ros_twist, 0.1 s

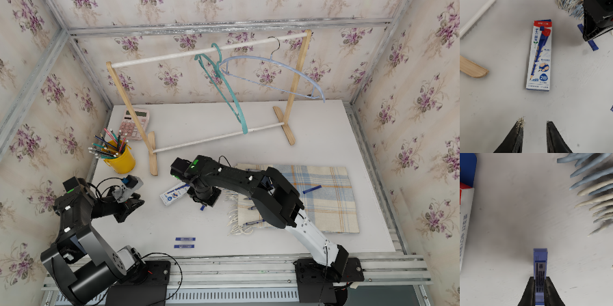R 238 96 32, 2 1 -100, -49 -87 -2, 10. L 214 315 110, 46 -55 -70, -77 -64 0, 24. Camera -129 -7 923, 54 1 -84, -1 -100 -2

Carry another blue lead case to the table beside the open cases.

right_twist: {linear: {x: 0.003, y: -0.001, z: -0.026}, angular: {x: 0.06, y: 0.01, z: -0.02}}
right_gripper: {position: 0.000}
left_twist: {linear: {x: 0.000, y: 0.000, z: 0.000}, angular: {x: 0.00, y: 0.00, z: 0.00}}
left_gripper: {position: 0.025}
